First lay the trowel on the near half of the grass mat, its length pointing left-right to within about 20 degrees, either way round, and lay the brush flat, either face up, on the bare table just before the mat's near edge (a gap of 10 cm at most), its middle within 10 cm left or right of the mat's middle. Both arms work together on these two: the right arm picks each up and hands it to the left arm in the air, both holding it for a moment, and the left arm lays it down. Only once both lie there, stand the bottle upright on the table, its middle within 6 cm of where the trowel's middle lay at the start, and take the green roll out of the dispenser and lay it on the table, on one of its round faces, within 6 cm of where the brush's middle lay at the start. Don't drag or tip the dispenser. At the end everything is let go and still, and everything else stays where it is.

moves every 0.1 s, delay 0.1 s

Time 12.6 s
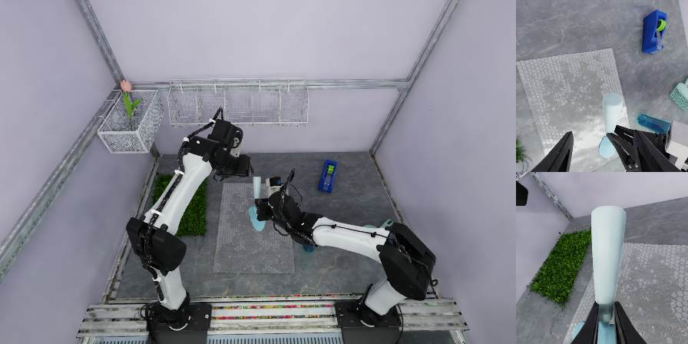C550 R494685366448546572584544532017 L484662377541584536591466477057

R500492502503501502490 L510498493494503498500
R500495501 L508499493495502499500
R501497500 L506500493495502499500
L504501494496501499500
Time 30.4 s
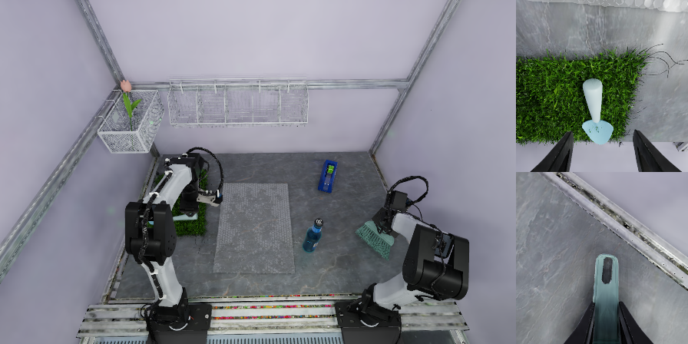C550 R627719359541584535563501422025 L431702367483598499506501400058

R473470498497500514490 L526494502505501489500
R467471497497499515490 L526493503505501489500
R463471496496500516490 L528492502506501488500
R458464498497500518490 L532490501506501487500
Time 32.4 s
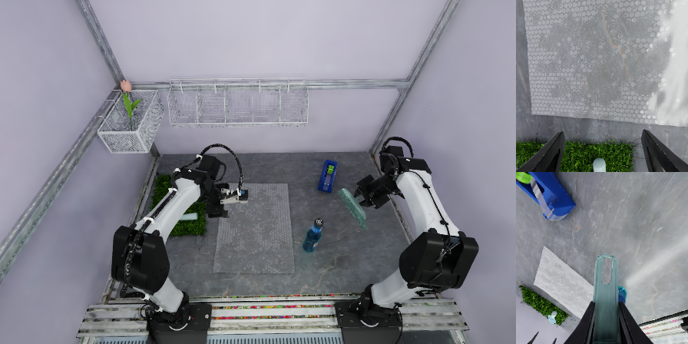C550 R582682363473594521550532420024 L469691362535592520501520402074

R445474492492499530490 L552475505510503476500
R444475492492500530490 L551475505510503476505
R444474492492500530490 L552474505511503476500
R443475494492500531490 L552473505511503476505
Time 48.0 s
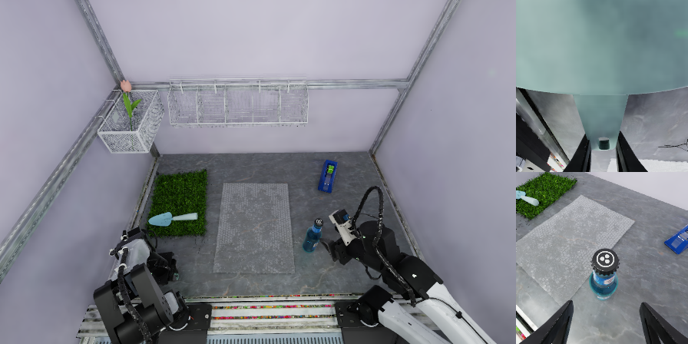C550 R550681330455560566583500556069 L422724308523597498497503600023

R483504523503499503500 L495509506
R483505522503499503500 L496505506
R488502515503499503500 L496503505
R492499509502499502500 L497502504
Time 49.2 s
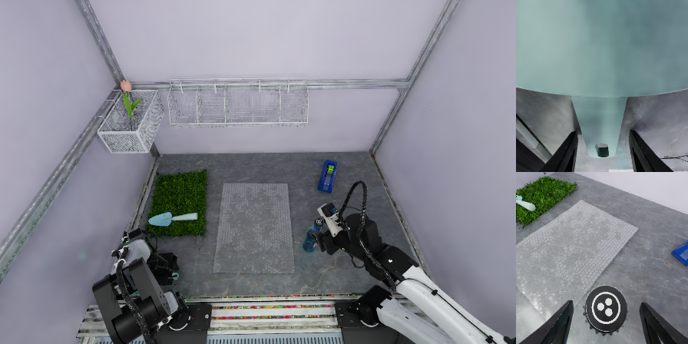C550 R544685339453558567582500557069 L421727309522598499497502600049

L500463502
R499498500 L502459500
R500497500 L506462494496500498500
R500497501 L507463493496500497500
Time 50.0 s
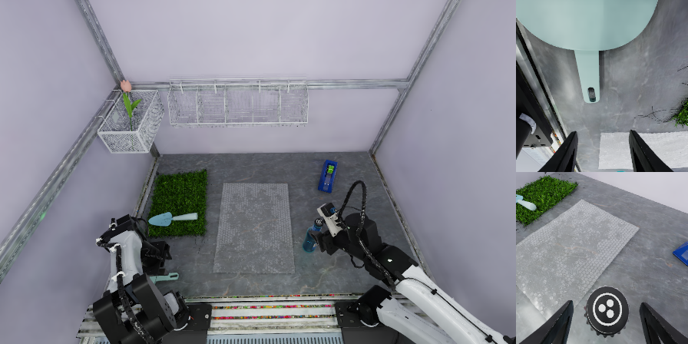C550 R544685339453558567582500557069 L419709312520598501497499600049

L505481497
L505484497
L505486497
L505486497
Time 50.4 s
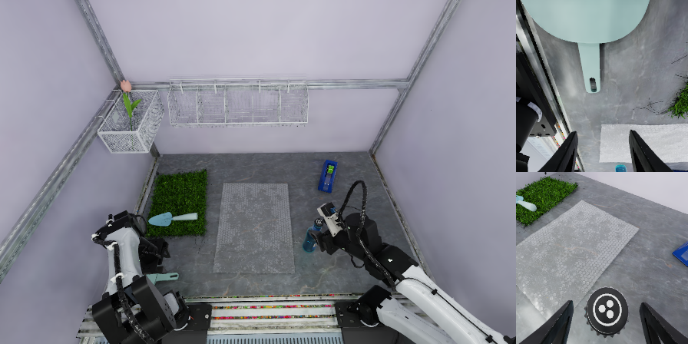C550 R544685339453558567582500557069 L419704312521598500498500600049

L504486498
L504487498
L504489498
R500500500500500500460 L504492498
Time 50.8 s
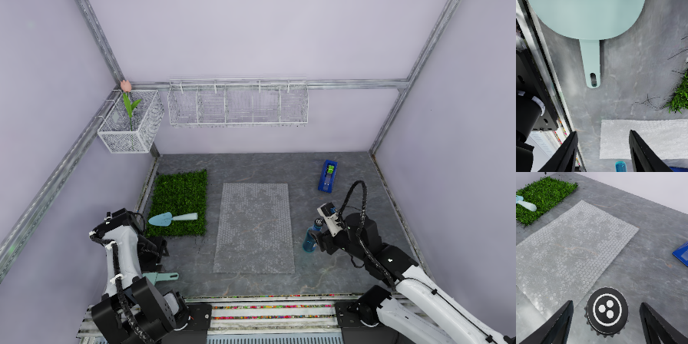C550 R544685339453558567582500557069 L419701312521598500498500600049

R500500500500500500460 L504495498
R500500500500500500460 L504496498
R500501500500500500470 L503496499
R500500500500500500472 L503496500
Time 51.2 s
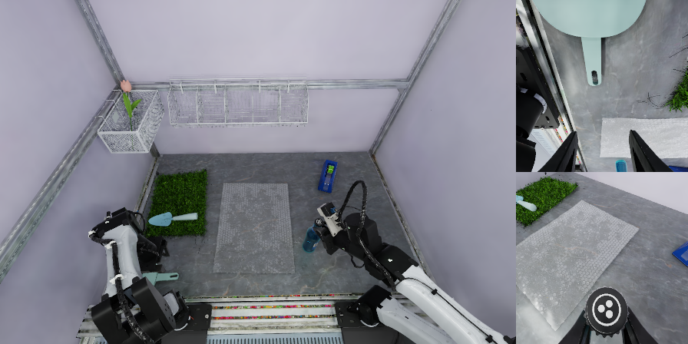C550 R544685339453558567582500557030 L420700312522598499498501600049

R500500500500500500472 L502497500
R500501500500500500472 L501498500
hold
hold
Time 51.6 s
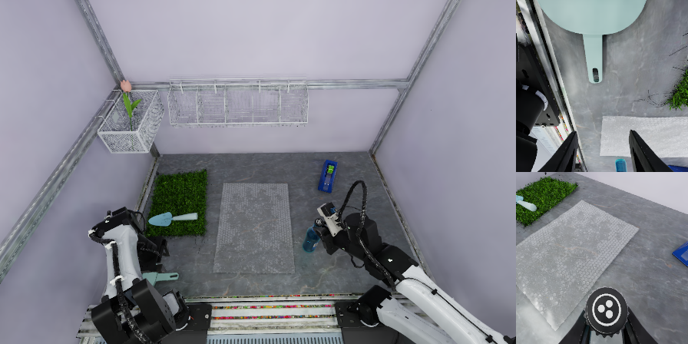C550 R544685339453558567582500557030 L420699311522598499497502600049

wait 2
R500489500
R500477500
R502456505500503500490
R502436512503506502490
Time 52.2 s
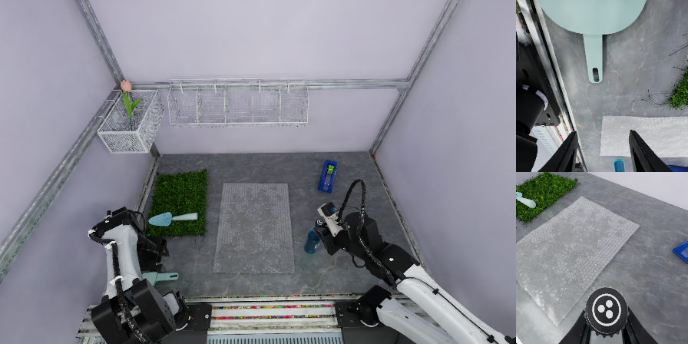C550 R545684337455562564582500557030 L420699311522598499497502600049

R503438527507509504490
R506447539510511506490
R510469546509512506490
R511482549508512505490
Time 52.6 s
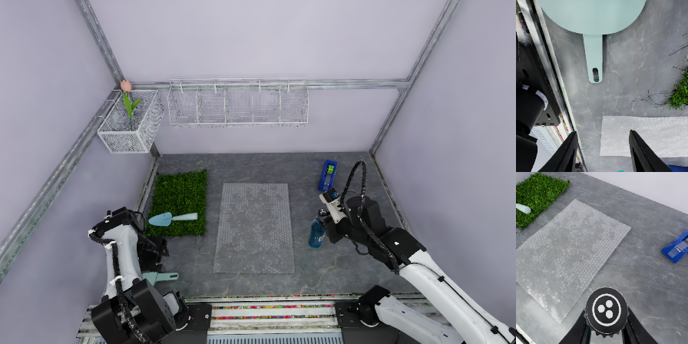C550 R547675343461566564586500552030 L420699311522598499497502600049

R507480548511509505490
R503472546514507506490
R500467543516505507490
R496463534517503507490
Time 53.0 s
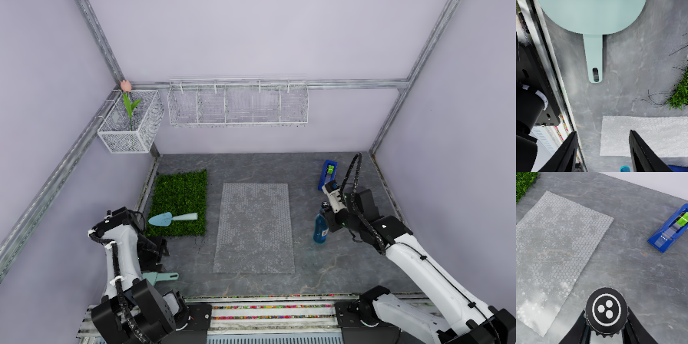C550 R552681353471571564591500541030 L420699311522598499497502600049

R495461532517502507490
R495461530516502507490
R497463531516503506490
R497464530515503506490
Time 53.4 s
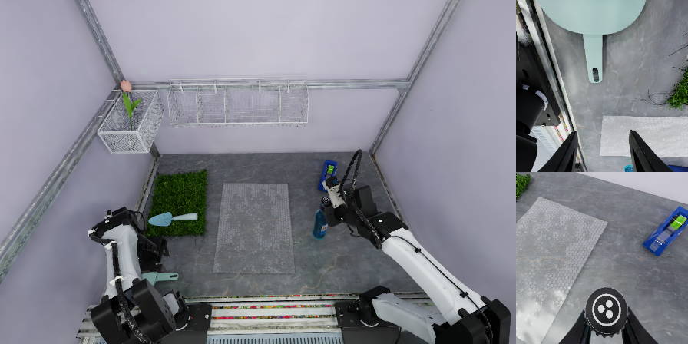C550 R553682357472570566592500538030 L420699311522598499497502600049

R497464528515502506490
R498463528515502506490
R498463528516503506490
R496462527516502506490
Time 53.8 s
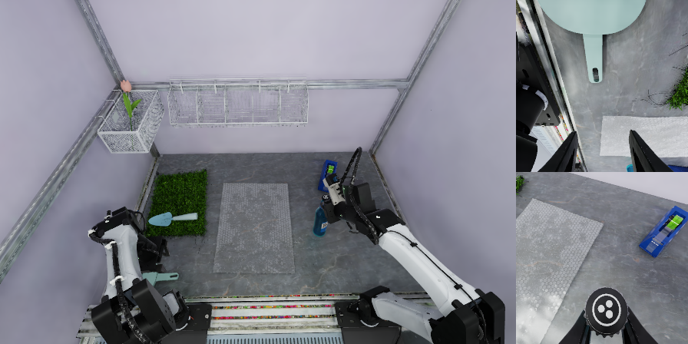C550 R554683360474570567593500536030 L420699311522598499497502600049

R495462524515501506490
R495462522515501505490
R495462520515501505490
R495462520515501505490
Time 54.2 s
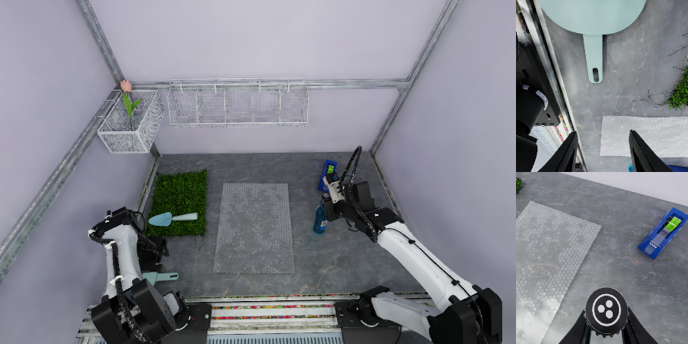C550 R555683362475569567594500535030 L420699311522598499497502600049

R495462519515501505490
R495462519515501505490
R495465518514500505490
R496472515512500504490
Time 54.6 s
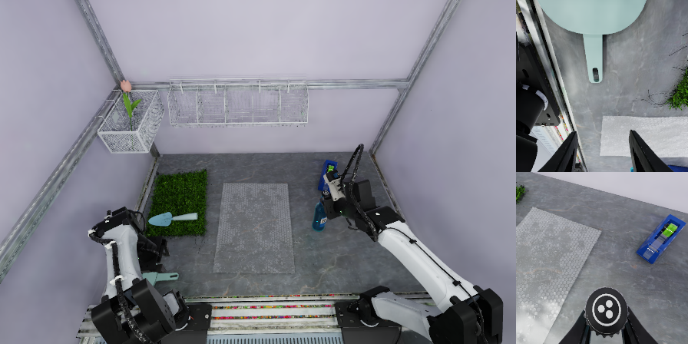C550 R554679364474566570594500535030 L420699311522598499497502600049

R497482510508500503490
R499489506505500502490
R500494503503500501490
R500496501
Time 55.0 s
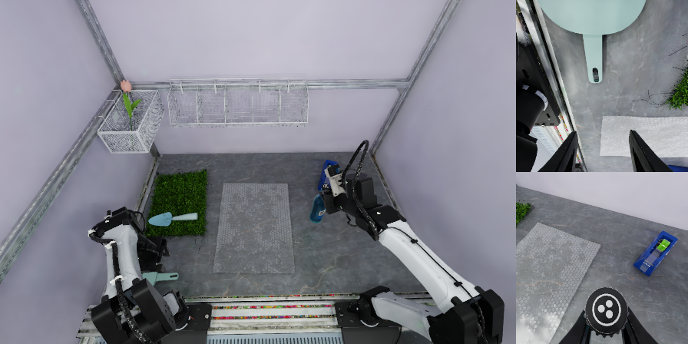C550 R553674367472560575594500535030 L420699312522598499497502600049

R500497500
R500498500
hold
hold
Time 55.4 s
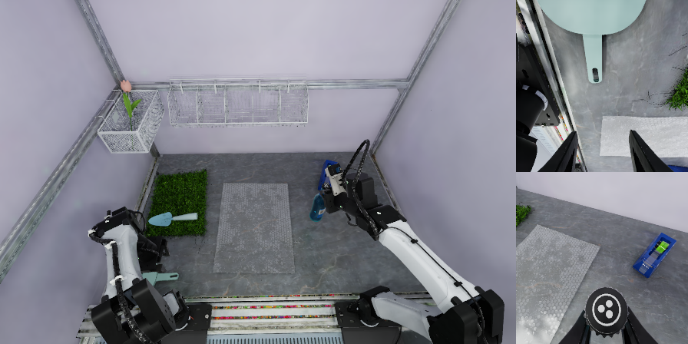C550 R553674367472559575594500535030 L420699312522598499497502600049

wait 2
R500509499
R500518499
R500528499
R501539497
R501537497497500499490
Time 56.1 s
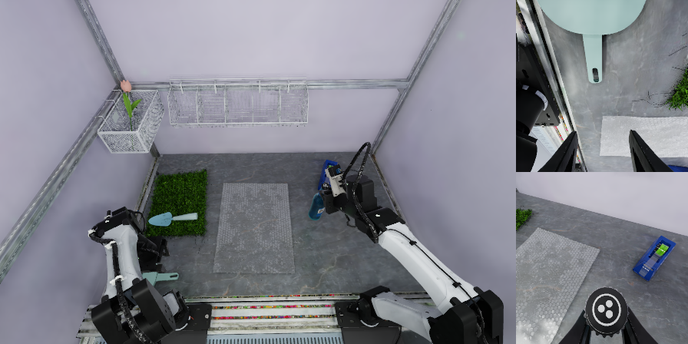C550 R553676368472557577594500535030 L420699312522598499497502600049

R500528498
R500520500
R500518501
R500519499
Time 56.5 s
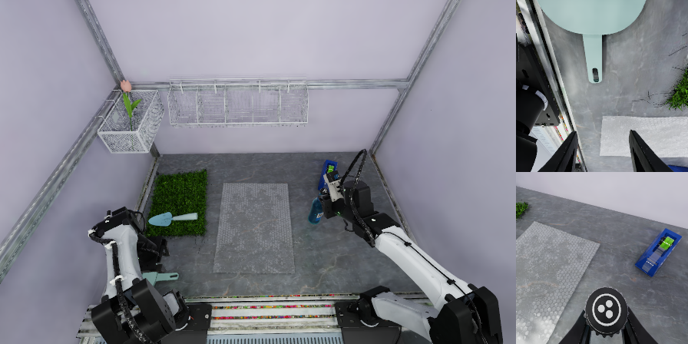C550 R553681367472557577594500535030 L420699312522598499497502600049

R501520497497500499490
R501519497496500499490
R501518497496500499490
R501518497496500499490
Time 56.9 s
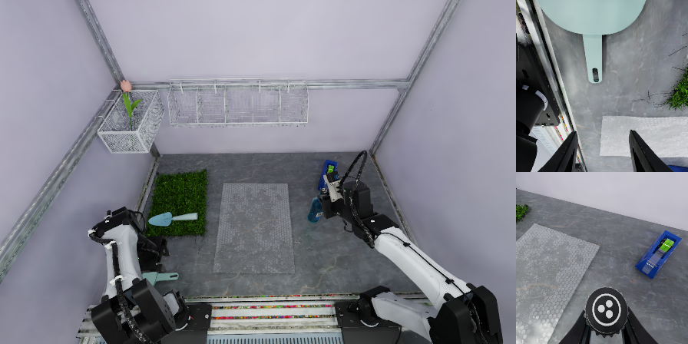C550 R553681368471556578594500535030 L420699312522598499497502600049

R501518497496500499490
R501517497496500499538
R500512498496500499538
R500508498497500499531
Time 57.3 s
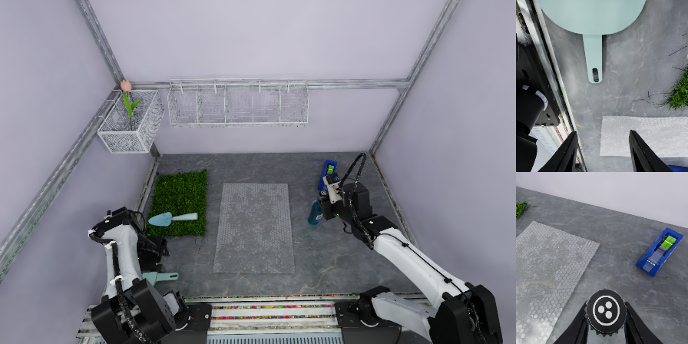C550 R553682368471554579594500535050 L420699312522598499497502600049

R502519492492500497500
R503522490490500497500
R503522490490500497500
R503521491490500497500
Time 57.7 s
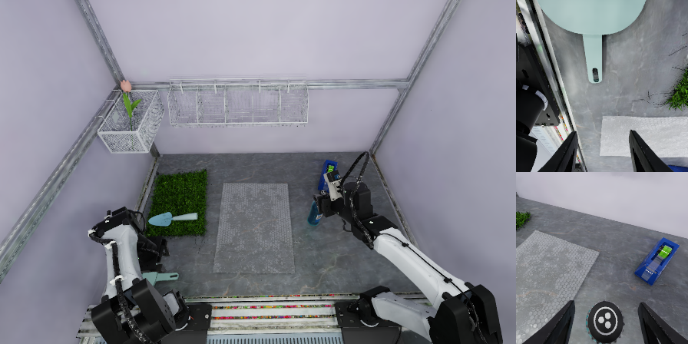C550 R553680369471552580594500535066 L420699312522598499497502600049

R507509480492500497500
R511494470494500498500
R514480462
R515472459
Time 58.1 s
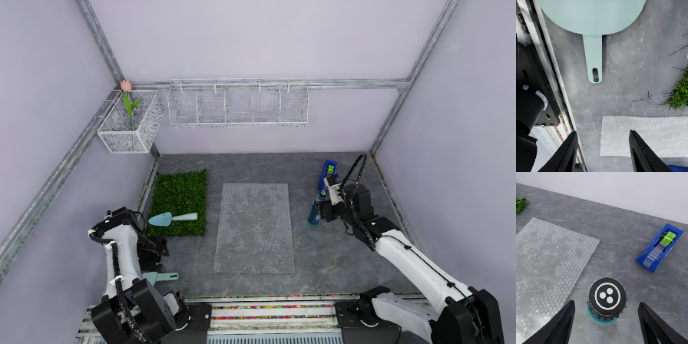C550 R554682364472558576594500534066 L420699312522598499497502600049

R515467465496506505500
R515464471492511509500
R512461494489516513500
R509462513488518515500
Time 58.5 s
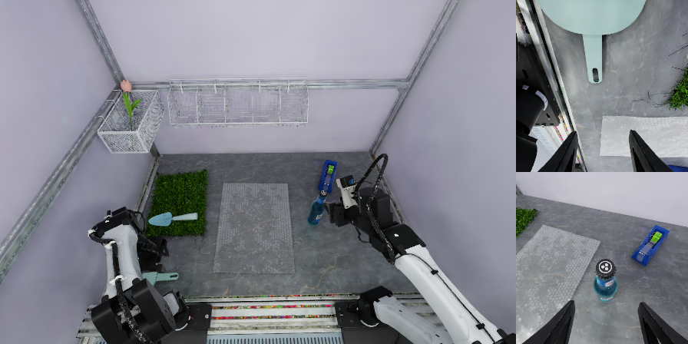C550 R558669355472556578595505530066 L420699312522598499497502600049

R508476526487520516500
R508493531486521516500
R510507528486521516495
R511505528489521517495
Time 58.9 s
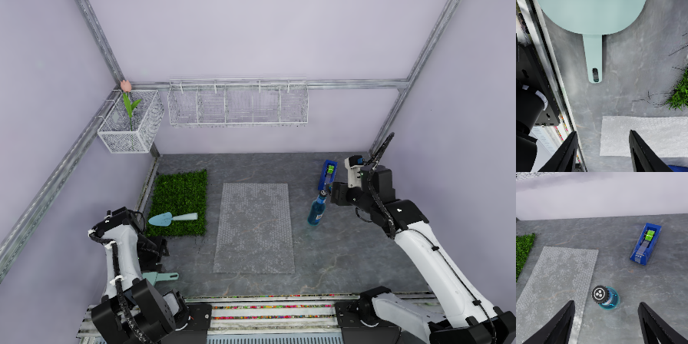C550 R560662364477562575597522511065 L420699312522598499497502600049

R512502529492522518500
R511504531493522518500
R510506532493521518500
R509505534494521518500
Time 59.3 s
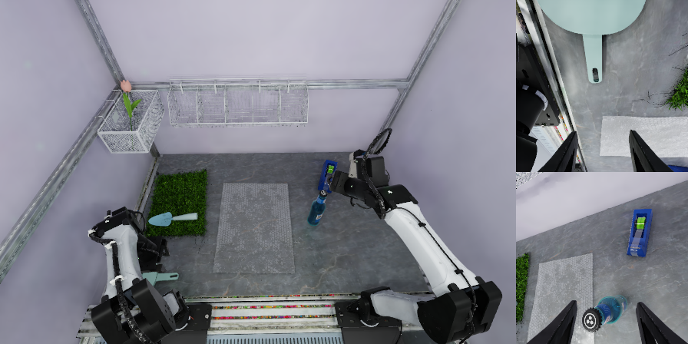C550 R564667373483568571592536487062 L420699312522598499497502600049

R509505534495521518500
R508505533495521518500
R508507533495521518495
R508507533495521519495
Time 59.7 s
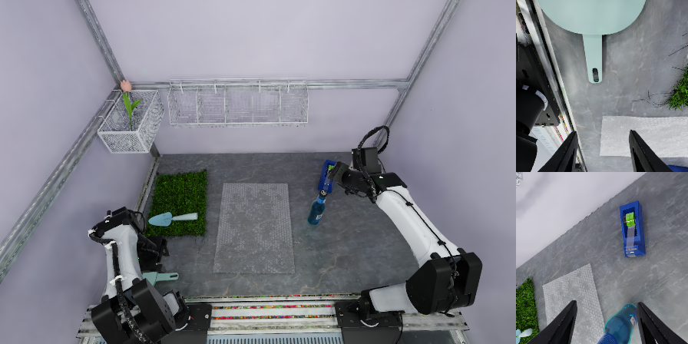C550 R567672384487572568581547465061 L420699312522598499497502600049

R509509533495521519500
R509510532494521518500
R509511532494520518500
R508512531494520518500
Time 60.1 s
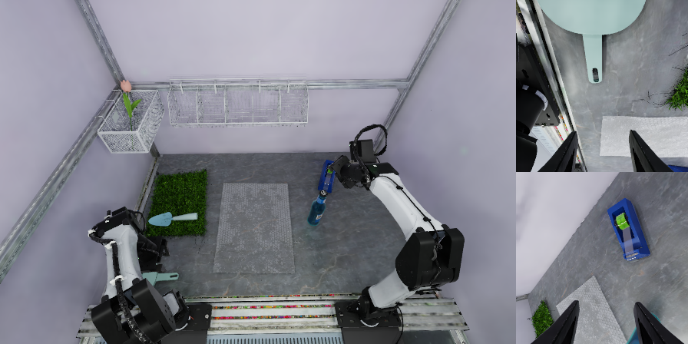C550 R570677394488576564563556446057 L420699312522598499497502600049

R509514530493520518500
R508514530493521518500
R509515529492521518495
R509517527491521518495
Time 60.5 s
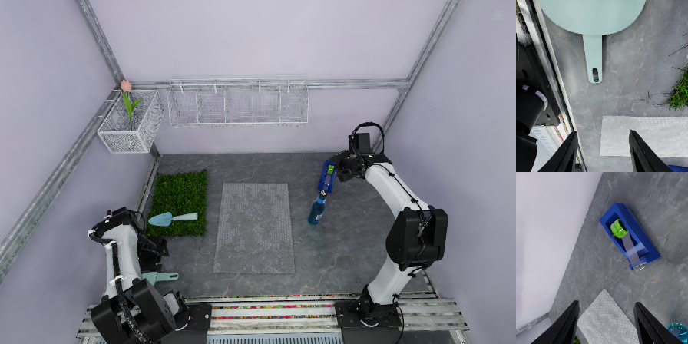C550 R573683404488578562541561432056 L420699312522598499497502600049

R509519525490520518500
R509521525490520517500
R508522524489520517500
R508523523489520518500
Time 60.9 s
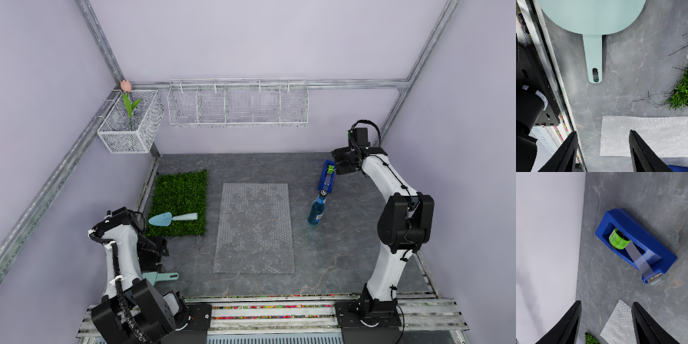C550 R577688414486580558516560421053 L420699312522598499497502600049

R508522520489519517500
R508521516489518515500
R506518512490515513500
R503513505492510509500
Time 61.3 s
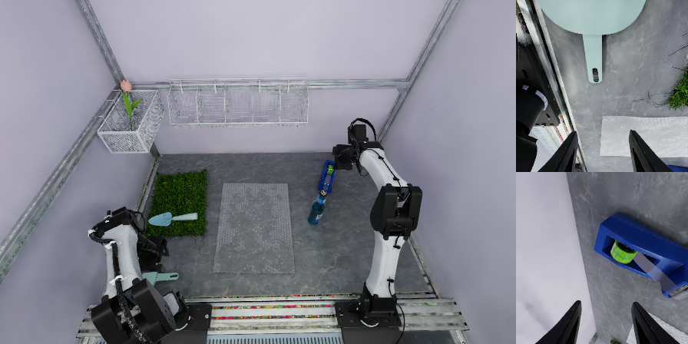C550 R579694423484582555492554416053 L420699312522598499497502600049

R503511503493509507495
R503511502493508506495
R503511504494507506500
R504513503494506506500
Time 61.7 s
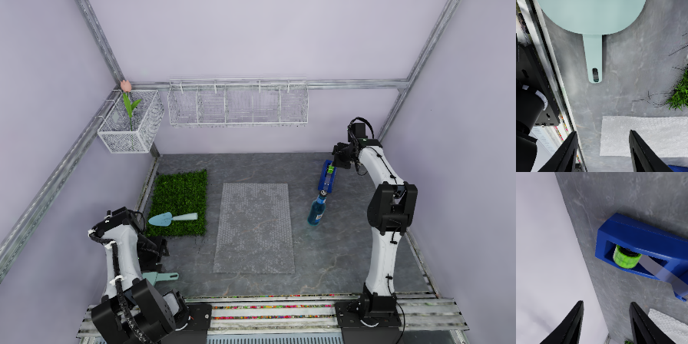C550 R580696426483583553482550416048 L420699312522598499497502600049

R504514502494506505500
R504513503494506505500
R503511503494506505500
R502510501495505504500
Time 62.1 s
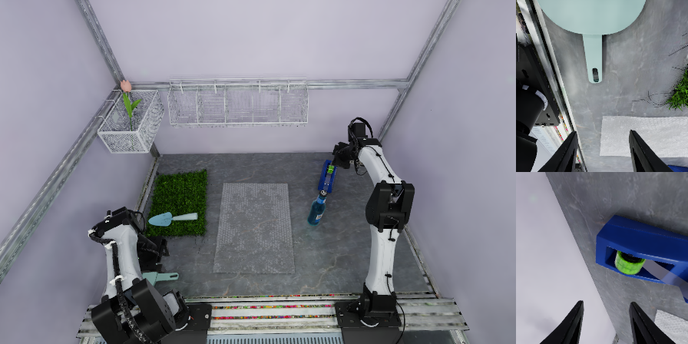C550 R581698428482583552475547416048 L420699312522598499497502600049

R502509498495503502500
R501508495495502501500
R501508496496501501500
R501508496496501501500
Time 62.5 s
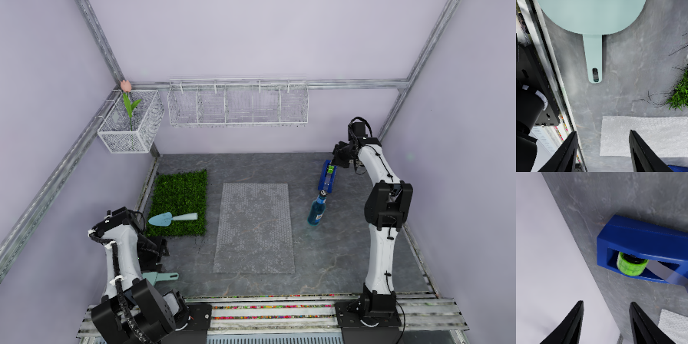C550 R581699429481584552472546416048 L420699312522598499497502600049

R501508496496501501500
R502507497497501500500
R502505498
R501501499
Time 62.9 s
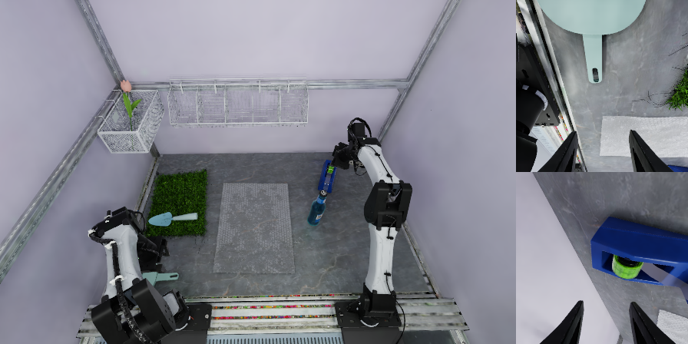C550 R581701428481585549471543415048 L420699312522598499497502600049

hold
hold
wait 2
R501510499
R502521498500501500500
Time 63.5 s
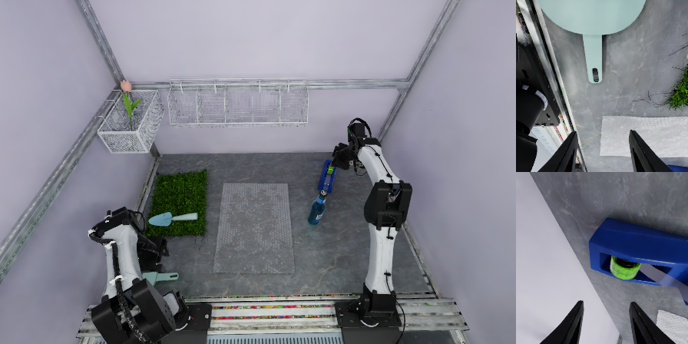C550 R581701427481585549471543414048 L420699312522598499497502600049

R503529497
R503524497501502500500
R503512501504502500500
R502501504505502500500
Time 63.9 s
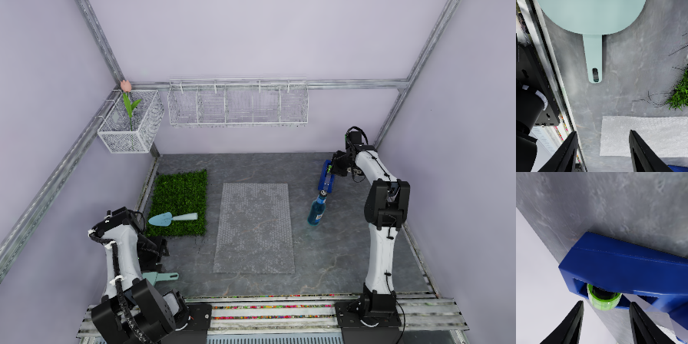C550 R582712425481587545470538413048 L420699312522598499497502600049

R501492505506502499500
R503489503505501498500
R503490500503501498500
R503489499503501498500
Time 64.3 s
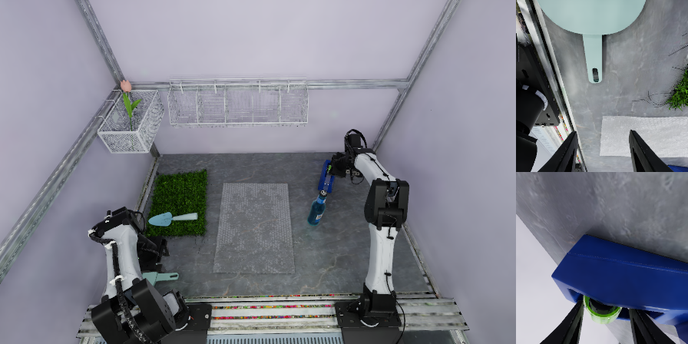C550 R582714426480586547468540414048 L420699312522598499497502600049

R503489499503501498500
R502493500502501498500
R501497503
R500501504
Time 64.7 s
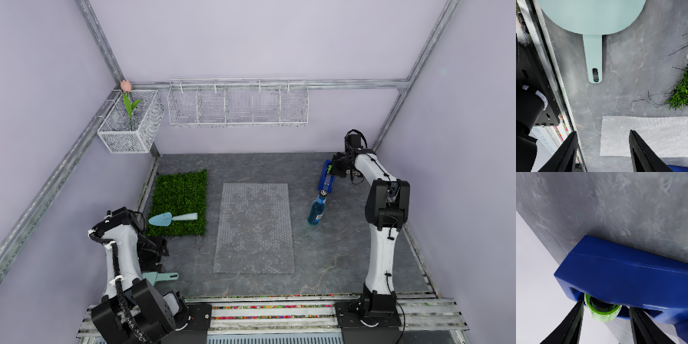C550 R582714426481586548468541415048 L420699312522598499497502600049

R499504506
R499505506
R498508506
R498511506
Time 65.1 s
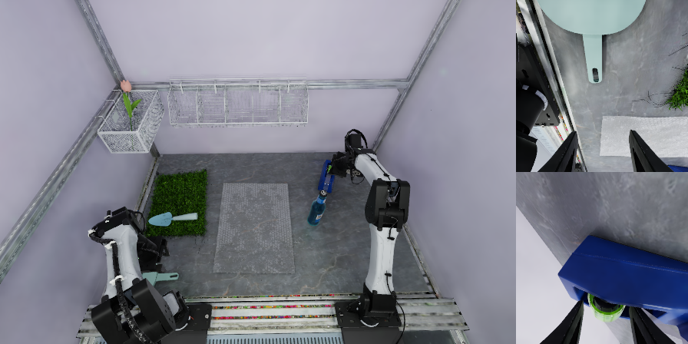C550 R582713427482585549468542415048 L420699312522598499497502600049

R498513506
R498513505
R497514504
R497514503
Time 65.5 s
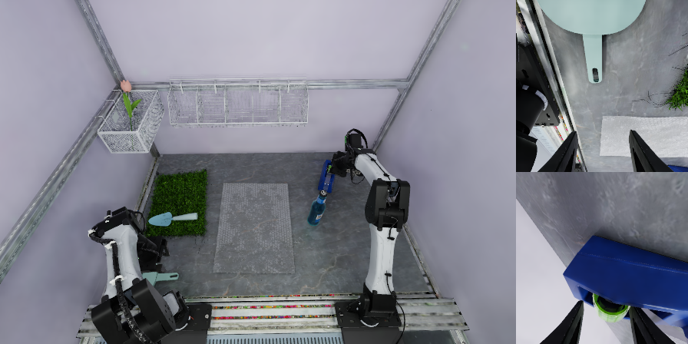C550 R583713428482585550468544416048 L420699312522598499497502600049

R497514503
R498514503
R497514503
R498514502
R500512500
R501509498
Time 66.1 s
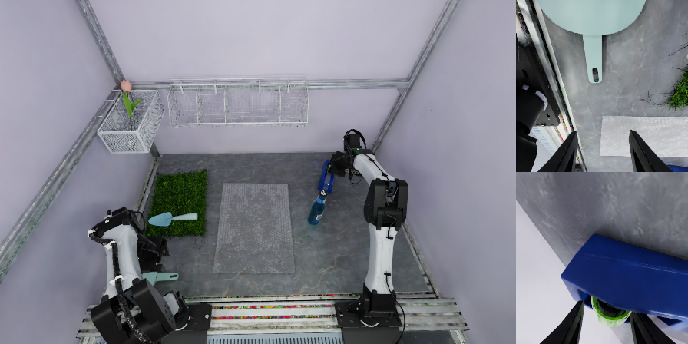C550 R581714429481584551468544416048 L420699312522598499497502600049

R503505498
R504504498499500499460
R503504498499500499460
R504503498499500499469
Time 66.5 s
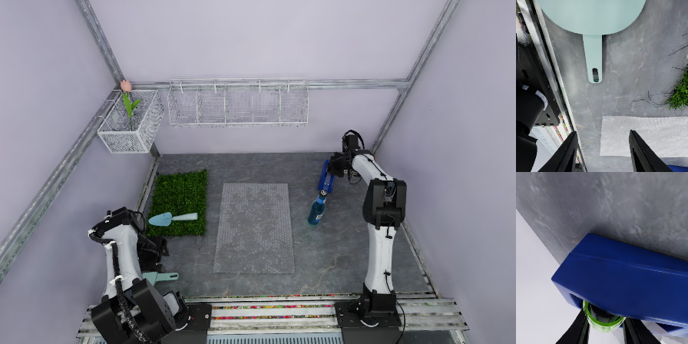C550 R581716429481585550468543415033 L420699312522598499497502600049

R503502498499500499469
R503502498499500499469
R503503498
R503502498
R503502499
R503502499
R503502499
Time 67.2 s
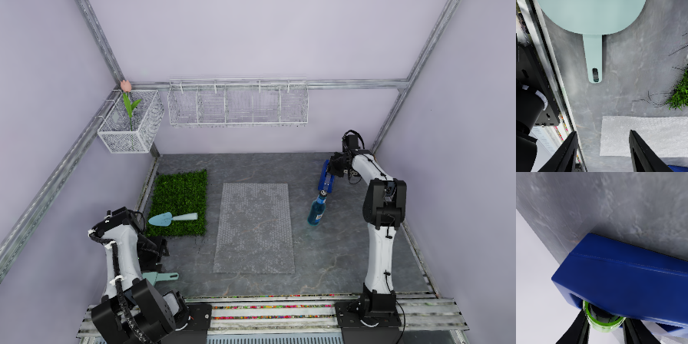C550 R581716429481585550468543415033 L420699312522598499497502600049

R503502499
R503502499
R502501500
R502502500
R502501500
R502501500
R502501500
R502501500
R502501500
R502501500
R502491500
R502481500
